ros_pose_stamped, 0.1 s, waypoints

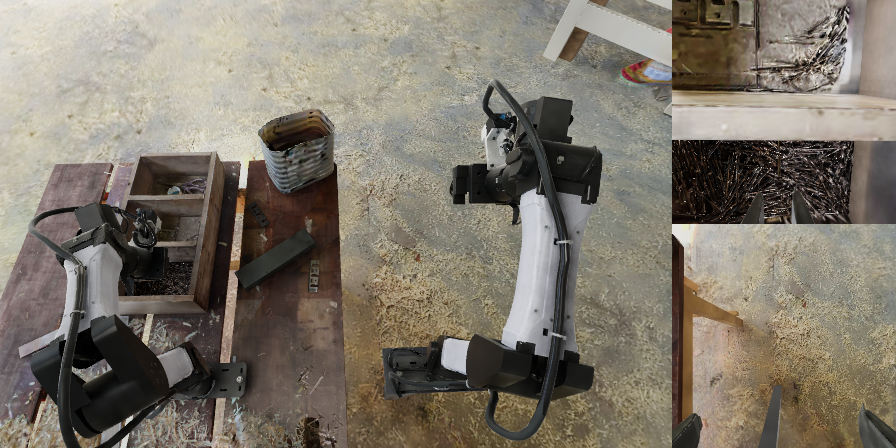R 279 -308 301, 48 0 -88, -2 -100 -1, 92. L 231 351 87, 27 -5 -96, 0 -100 5, 14. Camera -90 -29 866, 47 -2 -88, -4 -100 0
right_pose: {position: {x: 0.2788, y: -0.3078, z: 0.3012}, orientation: {x: -0.969, y: 0.009, z: -0.247, w: 0.003}}
right_gripper: {position: 0.0918}
left_pose: {position: {x: 0.2307, y: 0.3506, z: 0.0874}, orientation: {x: 0.990, y: 0.003, z: 0.137, w: 0.026}}
left_gripper: {position: 0.0142}

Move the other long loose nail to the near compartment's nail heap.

right_pose: {position: {x: 0.2789, y: -0.3078, z: 0.3014}, orientation: {x: -0.969, y: 0.009, z: -0.248, w: 0.003}}
left_pose: {position: {x: 0.2327, y: 0.3518, z: 0.0918}, orientation: {x: 0.986, y: 0.000, z: 0.164, w: 0.013}}
left_gripper: {position: 0.0187}
